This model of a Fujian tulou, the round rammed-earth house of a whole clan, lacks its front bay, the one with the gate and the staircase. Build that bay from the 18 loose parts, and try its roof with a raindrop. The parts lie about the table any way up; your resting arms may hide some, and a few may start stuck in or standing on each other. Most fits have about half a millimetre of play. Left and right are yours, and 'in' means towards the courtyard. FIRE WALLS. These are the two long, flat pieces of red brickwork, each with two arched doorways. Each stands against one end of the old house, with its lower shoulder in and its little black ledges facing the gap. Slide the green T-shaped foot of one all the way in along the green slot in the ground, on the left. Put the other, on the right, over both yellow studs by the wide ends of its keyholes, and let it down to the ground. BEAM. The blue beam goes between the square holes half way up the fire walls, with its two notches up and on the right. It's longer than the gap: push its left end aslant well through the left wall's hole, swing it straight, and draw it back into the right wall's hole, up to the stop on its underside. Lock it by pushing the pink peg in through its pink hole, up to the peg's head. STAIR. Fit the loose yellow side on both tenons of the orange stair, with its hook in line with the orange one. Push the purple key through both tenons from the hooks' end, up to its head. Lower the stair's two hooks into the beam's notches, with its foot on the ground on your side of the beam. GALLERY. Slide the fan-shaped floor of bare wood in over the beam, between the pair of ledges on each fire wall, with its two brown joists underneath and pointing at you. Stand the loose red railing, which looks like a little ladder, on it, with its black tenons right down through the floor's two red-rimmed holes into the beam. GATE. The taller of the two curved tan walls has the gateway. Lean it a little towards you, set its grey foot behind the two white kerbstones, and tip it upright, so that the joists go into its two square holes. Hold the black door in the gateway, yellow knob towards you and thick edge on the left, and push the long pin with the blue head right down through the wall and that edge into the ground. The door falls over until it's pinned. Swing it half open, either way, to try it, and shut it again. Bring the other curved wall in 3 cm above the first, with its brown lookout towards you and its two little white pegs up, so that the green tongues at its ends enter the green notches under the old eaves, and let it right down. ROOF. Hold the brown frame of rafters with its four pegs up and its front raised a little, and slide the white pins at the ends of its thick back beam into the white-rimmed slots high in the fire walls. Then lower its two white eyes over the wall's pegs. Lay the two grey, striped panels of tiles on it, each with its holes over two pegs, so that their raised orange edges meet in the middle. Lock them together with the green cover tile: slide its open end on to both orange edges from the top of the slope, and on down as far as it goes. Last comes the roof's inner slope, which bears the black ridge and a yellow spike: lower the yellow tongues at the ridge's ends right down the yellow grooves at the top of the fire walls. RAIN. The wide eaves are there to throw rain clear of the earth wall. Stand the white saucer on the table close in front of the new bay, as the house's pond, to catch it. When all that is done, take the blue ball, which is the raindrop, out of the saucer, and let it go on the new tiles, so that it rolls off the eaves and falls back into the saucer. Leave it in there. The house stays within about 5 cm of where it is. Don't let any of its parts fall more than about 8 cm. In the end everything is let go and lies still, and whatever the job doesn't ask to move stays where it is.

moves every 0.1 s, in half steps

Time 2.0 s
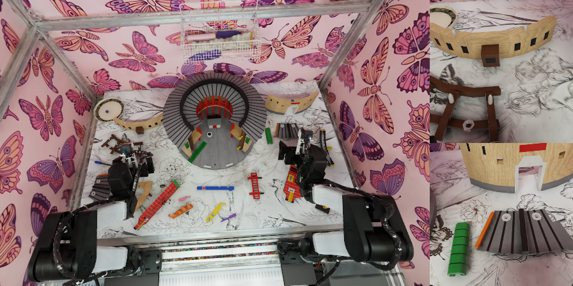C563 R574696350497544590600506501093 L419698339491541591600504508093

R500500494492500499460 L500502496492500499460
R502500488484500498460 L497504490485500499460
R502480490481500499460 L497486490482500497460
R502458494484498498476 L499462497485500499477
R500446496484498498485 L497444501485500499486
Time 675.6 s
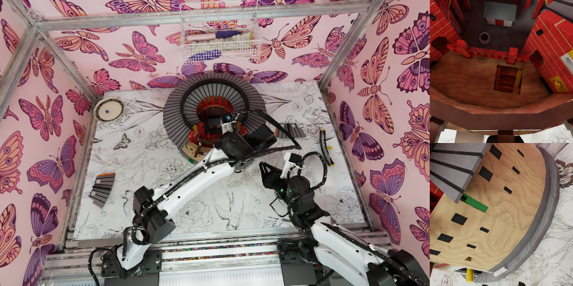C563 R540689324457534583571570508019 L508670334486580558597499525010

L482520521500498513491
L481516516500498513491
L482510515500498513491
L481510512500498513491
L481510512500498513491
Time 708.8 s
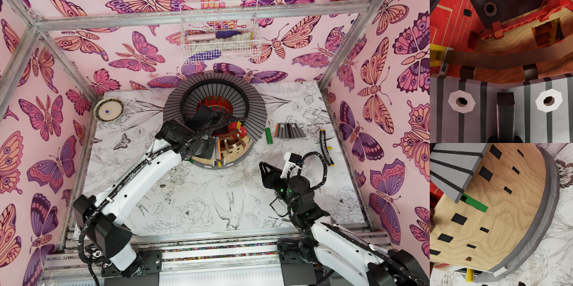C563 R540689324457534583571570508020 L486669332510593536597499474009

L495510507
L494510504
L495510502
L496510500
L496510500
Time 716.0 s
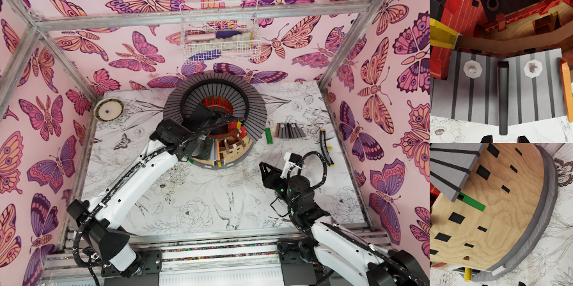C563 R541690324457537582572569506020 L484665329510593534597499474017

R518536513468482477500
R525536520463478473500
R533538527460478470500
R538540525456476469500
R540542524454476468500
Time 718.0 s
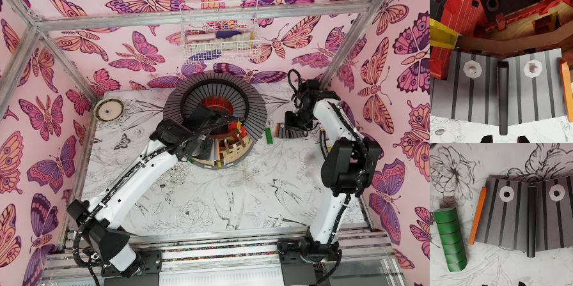C563 R575699367491599515600509497020 L484665329510593535597499474017

R526520486469494486500
R523518483472496489500
R520518482474496490500
R518518479475496493500
R516516480477498493500
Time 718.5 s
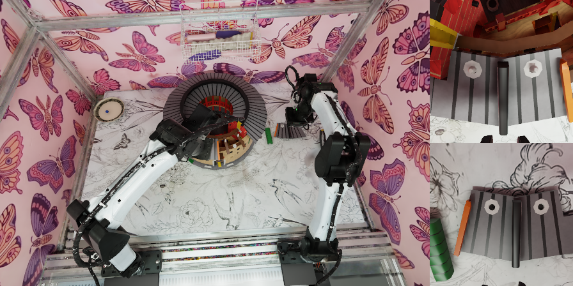C563 R578700371496600508600504499020 L484665329510593535597499474017

R516518480479498494500
R516518480479498492500
R515518482479498492500
R512516479481498495500
R510516474482498497500
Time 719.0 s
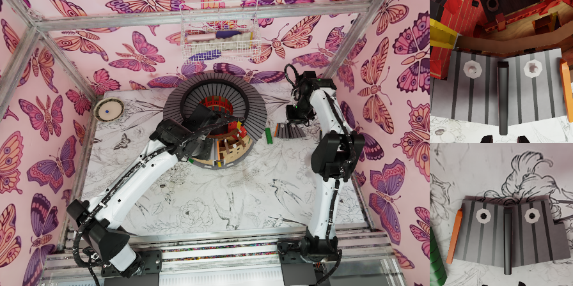C563 R579700373499600506600501499020 L484665329510593535597499474017

R507516469482498497500
R507514471484498498500
R506514472484500498500
R507514475485500499500
R506514479488500498500
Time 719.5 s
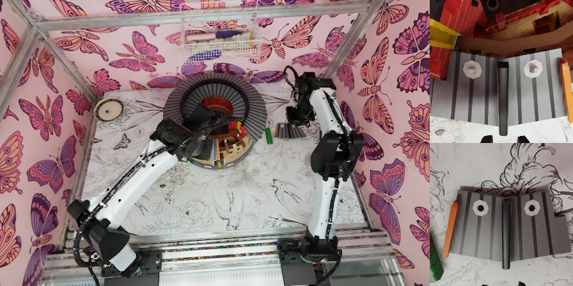C563 R580701371500600501600500500020 L484665329510593534597499474017

R504510484490500498500
R502504490
R500502496
hold
hold
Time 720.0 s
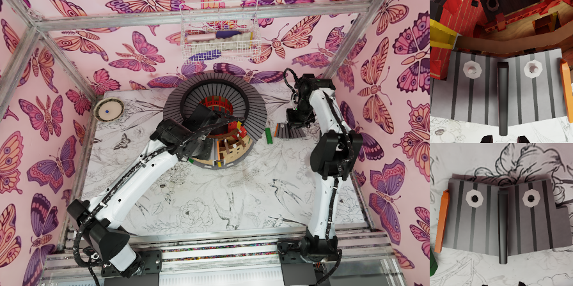C563 R580702369500600497600500500020 L484665329510593534597499474017

hold
hold
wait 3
R498512506504500500500
R500522511506498500500
R499536508
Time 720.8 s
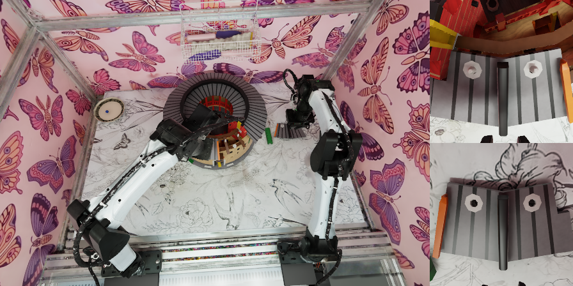C563 R580705369500600497600500500020 L484665329510593534597499474017

R499538508506498500500
R500538506
R500534504504500500500
R500524506
R500518506
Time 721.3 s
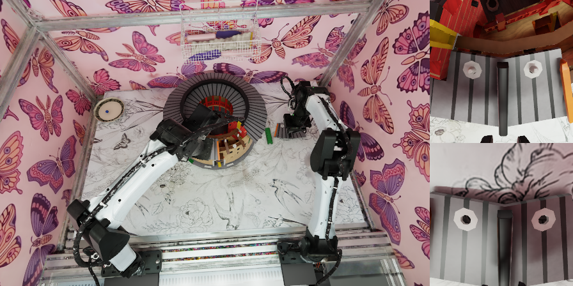C563 R580712369500600497600500501020 L485665329510593534597499474017

R501518503
R501514498500500500500
R502508501
R500508500
R500508500
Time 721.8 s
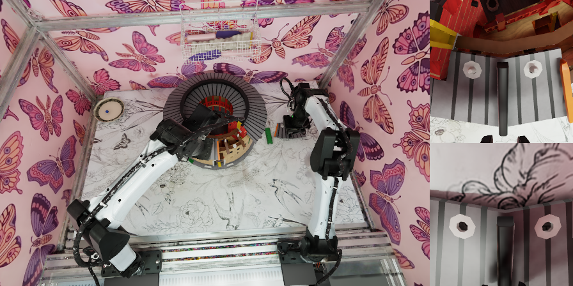C563 R580714369500600497600500501020 L485665329510593534597499474017

R500508500
R501508498
R501506496
R501508496
R501508496
R501506498500500500480
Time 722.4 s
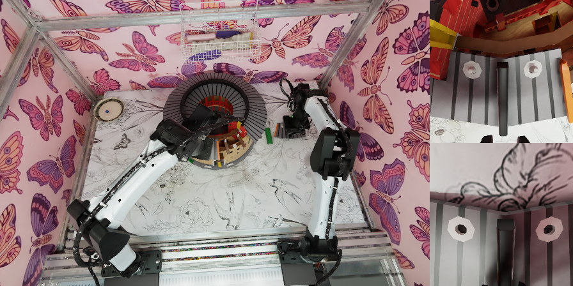C563 R580715369500600497600500501014 L485665329510593534597499474017

R500502500500500500480
R500500500500500500492
R500500500500502500492
R500500500500502500492
R501488498
R500478494
R501460496
R501444496
R501426498
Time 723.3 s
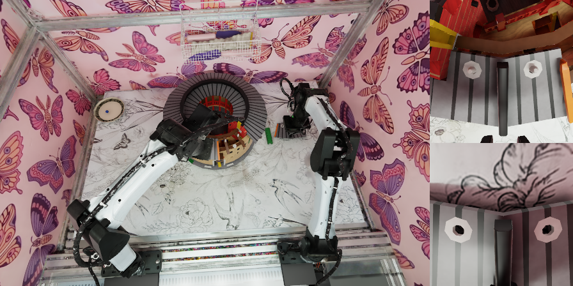C563 R580713369500600496600500501009 L485665329510593534597499474017

R500418504
R500436500
R500458494
R500478487
R499480491
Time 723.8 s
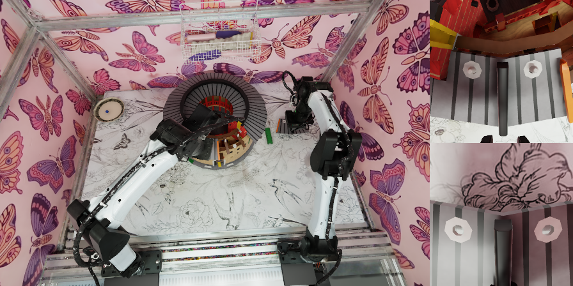C563 R581706369501600497600499501009 L485665329510593534597499474017

R500480496
R501480498
R499482502
R500482504
R499488502
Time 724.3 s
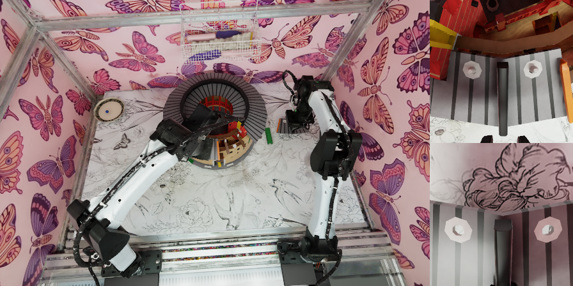C563 R581705369501600497600499501009 L485665329510593534597499474017

R500492500
R500494500
R500494500
R500494500
R500494500
R500494500
R500494500
R500496500
hold
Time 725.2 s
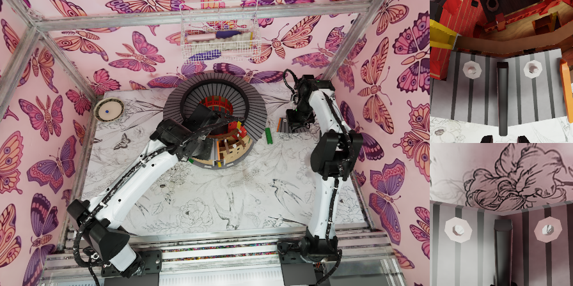C563 R581703369501600497600499500009 L485665329510593534597499474017

hold
R500504500
hold
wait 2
R502494490503500499492 L481500499
R503486480504500500492 L462500499500504500500
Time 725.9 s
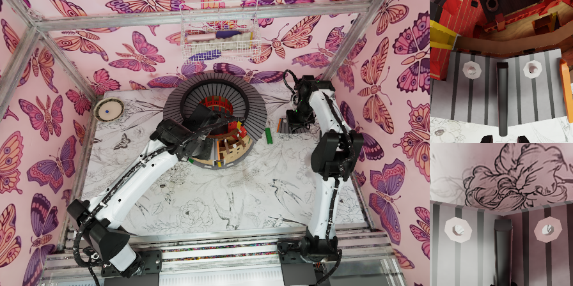C563 R581704367501600496600499500009 L484666329510593534597499474017

R504472456 L436502495
R505458446508498501492 L414498489500500500500
R504454437508498501492 L421486488
R505456436506498500492 L437482487
R503466441506498500492 L451488488
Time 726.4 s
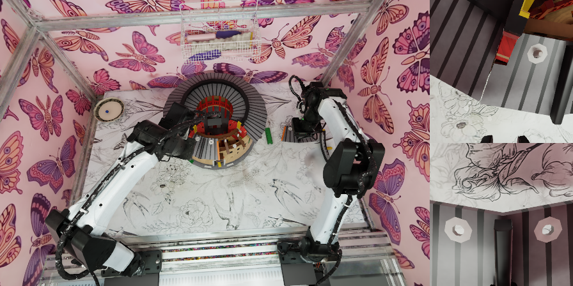C563 R582696353501600497600499499009 L470666329509594534597499476017

R490470441506494500492 L468496488
R478468440506492500492 L483498489
R470466444508490501492 L493496491
R453462455512486502492 L495496492
R435464463514484503492 L493496491
